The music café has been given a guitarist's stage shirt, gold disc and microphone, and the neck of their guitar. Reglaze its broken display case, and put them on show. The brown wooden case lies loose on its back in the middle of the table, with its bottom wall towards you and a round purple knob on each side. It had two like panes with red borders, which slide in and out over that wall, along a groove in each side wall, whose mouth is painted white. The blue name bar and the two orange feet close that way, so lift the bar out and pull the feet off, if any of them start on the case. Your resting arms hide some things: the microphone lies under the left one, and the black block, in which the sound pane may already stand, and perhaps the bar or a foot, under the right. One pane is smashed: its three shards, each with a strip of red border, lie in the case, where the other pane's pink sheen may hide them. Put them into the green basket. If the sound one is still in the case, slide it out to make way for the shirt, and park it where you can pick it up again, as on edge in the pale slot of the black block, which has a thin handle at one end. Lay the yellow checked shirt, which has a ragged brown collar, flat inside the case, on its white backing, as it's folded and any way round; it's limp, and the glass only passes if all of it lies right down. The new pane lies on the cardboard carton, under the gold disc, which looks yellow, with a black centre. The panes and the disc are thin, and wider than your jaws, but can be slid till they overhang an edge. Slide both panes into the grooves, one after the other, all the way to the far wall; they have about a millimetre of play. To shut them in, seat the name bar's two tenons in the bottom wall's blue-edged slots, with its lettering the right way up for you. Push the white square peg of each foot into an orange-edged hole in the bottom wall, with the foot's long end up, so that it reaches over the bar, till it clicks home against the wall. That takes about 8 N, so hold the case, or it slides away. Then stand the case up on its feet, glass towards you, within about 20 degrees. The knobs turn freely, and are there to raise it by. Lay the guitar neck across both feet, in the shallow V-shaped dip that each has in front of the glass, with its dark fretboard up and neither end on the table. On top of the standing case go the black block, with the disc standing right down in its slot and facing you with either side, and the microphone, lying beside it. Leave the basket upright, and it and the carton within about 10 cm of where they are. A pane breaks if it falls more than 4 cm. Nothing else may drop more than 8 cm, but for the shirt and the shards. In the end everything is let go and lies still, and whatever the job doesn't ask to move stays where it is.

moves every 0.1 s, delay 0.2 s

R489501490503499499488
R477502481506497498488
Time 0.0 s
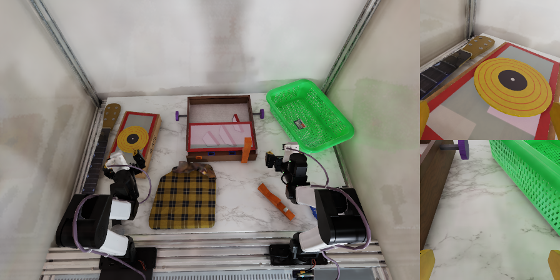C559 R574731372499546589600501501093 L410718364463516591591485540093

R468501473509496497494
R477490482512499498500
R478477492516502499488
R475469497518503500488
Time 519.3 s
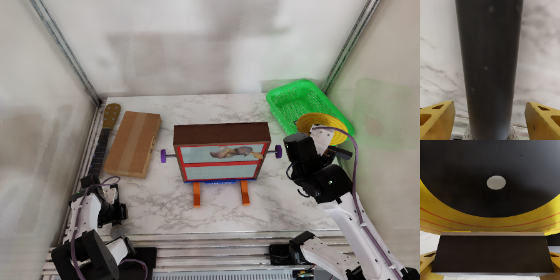C559 R574665344540550577590493457072 L408743306501600499597499526053

R469474505503484501490
R468474506504485503490
R464473507504484503490
R456470510505482504490
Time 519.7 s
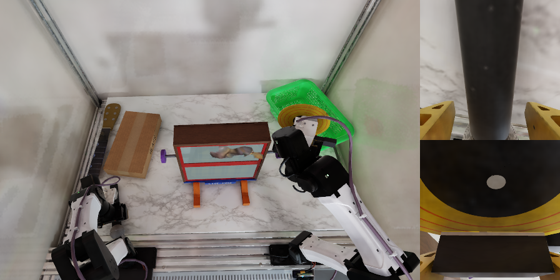C559 R564661346529553580595492470072 L408743306501600499597499526053

R462473508505484504490
R462474507505484505490
R460473507506484505490
R457471508506483506490
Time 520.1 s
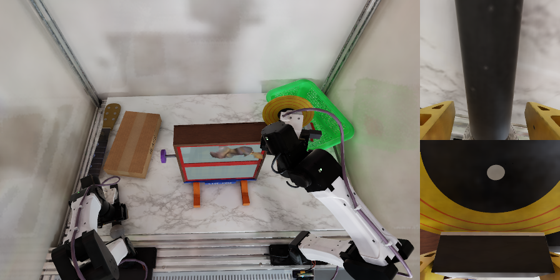C559 R552658349516555582599494485072 L408743306501600499597499526053

R461473507506485505490
R467480507507487506490
R473485505508489506490
R478485505509491506490
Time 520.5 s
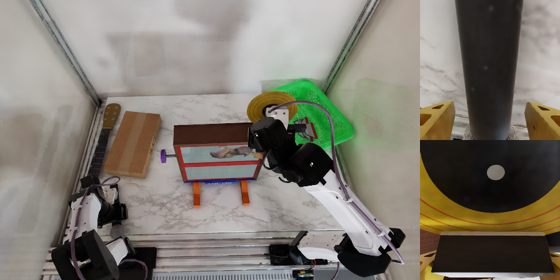C559 R542656350506557582600495496072 L408743306501600499597499526053

R483489506509493506490
R487490505509494505490
R490489504509495505490
R492486503509496506490
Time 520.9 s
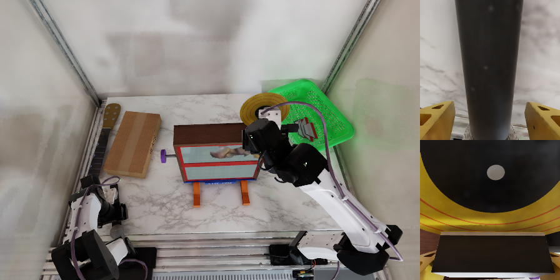C559 R539659350503558582600494501072 L408743306501600499597499526053

R493485501509496506490
R494488501509496505490
R495490501508496505490
R495489501507496504490
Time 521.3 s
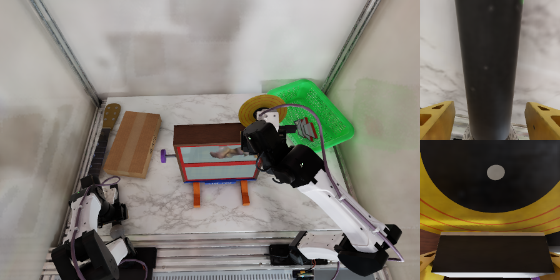C559 R538661351502557582600495501072 L408743306501600499597499526053

R494489501506496503490
R494489501506496503490
R494489501506496503490
R494489501506496503490
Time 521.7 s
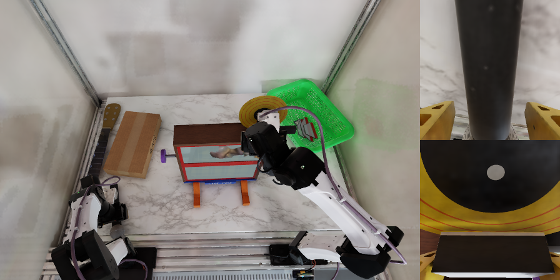C559 R538661351502556583600496501072 L408743306501600499597499526053

R494489501506496503490
R495488501506496503490
R495488501505497503490
R495489501504498503490
R497489501504499504490
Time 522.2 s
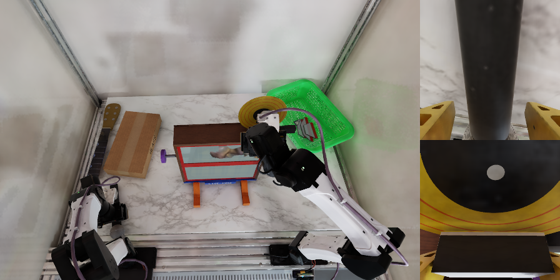C559 R538661351500555584600496503072 L408743306501600499597499526053

R499490501503500504490
R500492501503500503490
R501495501
R501497501
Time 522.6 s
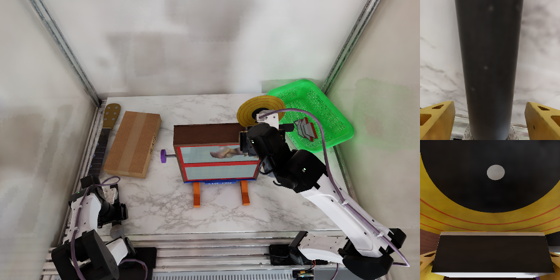C559 R537659351497552585600498505072 L408743306501600499597499526053

hold
hold
hold
R500502501
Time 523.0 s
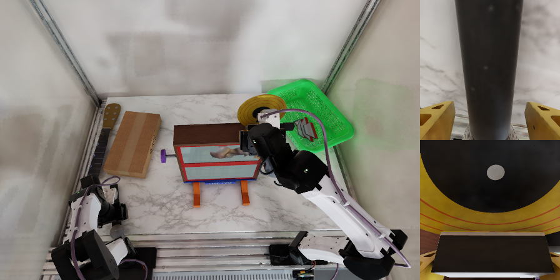C559 R536658351496551586600499505072 L408743306501600499597499526053

R499504502501501501490
R499507501
R500510501500501500490
R501507501
R502506500
R502507500
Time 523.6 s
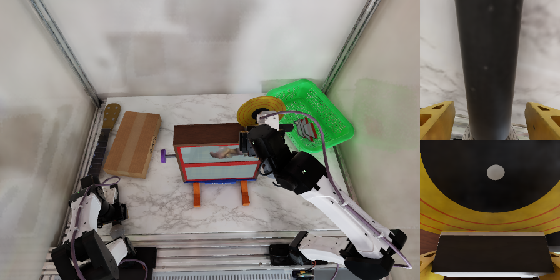C559 R536660351496551586600499505072 L408743306501600499597499526053

R502508499499501500490
R502505500
R501503500
R501503500
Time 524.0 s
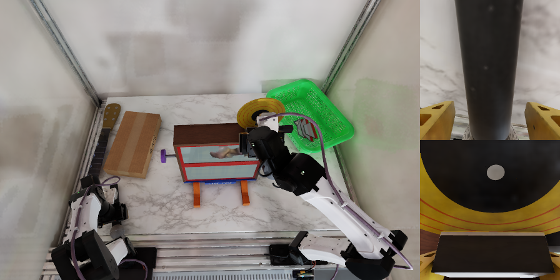C559 R536662351496551586600499505072 L408743306501600499597499526053

R500503500
R501503500
R500503500
R500503500
R500503500
R501503500
R501503500
R500503500
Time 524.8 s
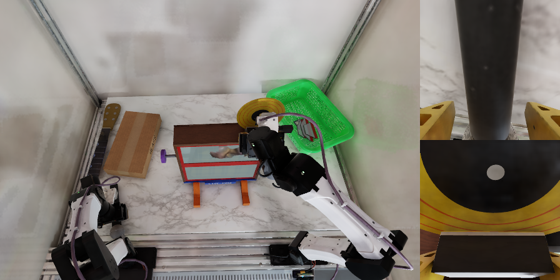C559 R536662351496551586600499505072 L408743306501600499597499526053

R500503500
R500503500
R500503500
R500503499
R500503499
R500503500
R501503500
R501503500
R500503500
R500503499
R500503499
R501503500
R501503500
R501503500
R500502499 L500500500500500500467
R501501499 L500500500500500500467
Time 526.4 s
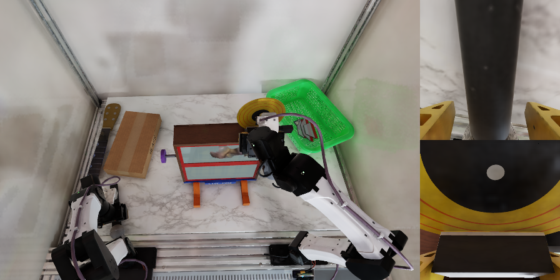C559 R536662351496551586600500504072 L408743306501600499597499526053

R501501500499499499518 L500500500500500500482
R501500500499500499518 L500500500500500500487
R500500500499500499518 L502500497498500499487
R500499500500499499505 L504500493496500499487
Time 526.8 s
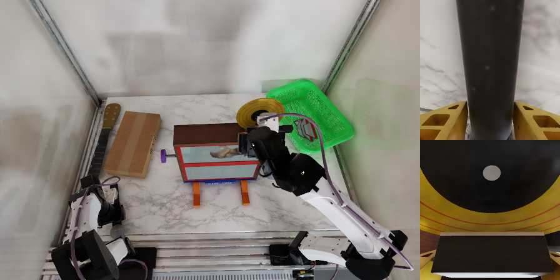C559 R536662351496551586600499504082 L408743306501600499597499526033

R504502498498500497500 L505485489495500498490
R507505496497501495500 L507471486493500497490
R510493483496502494500 L504456490495501498490
R513481471496502493500 L499447500499502501490
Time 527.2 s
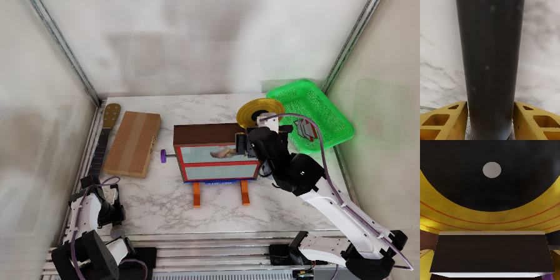C559 R536662351497552586600499504092 L409742305502600497597499526033

R511469464497500496500 L496450509504506505490
R509464463499498500500 L495456513507511507490
R524472479498500501500 L497464515508515509490
R538479493498502501500 L496467517509516510490
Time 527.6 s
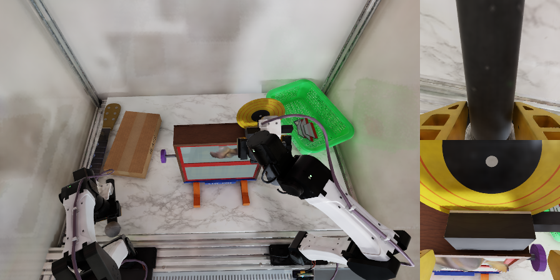C559 R537657344496554584600498506092 L409728306501600499597499524033

R543481501498503502500 L495472517509515511490
R543482496498499502500 L494472517509515512490
R538484491498494502500 L494470517509516512490
R536487489497492501500 L494469518509516512490
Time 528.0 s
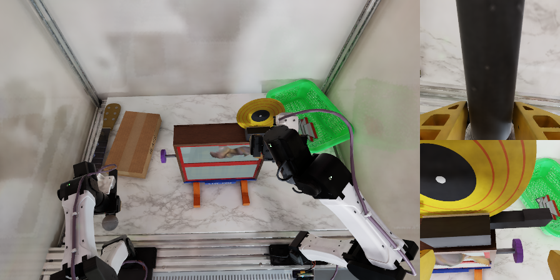C559 R547653343500556583600501499092 L410721310496600507599503510033

R534491484497491500500 L494466520510516513490
R531496481497489499500 L495464520511516514490
R526497481498489499500 L496465519511515513490
R523503477498489498500 L497461521512515513490
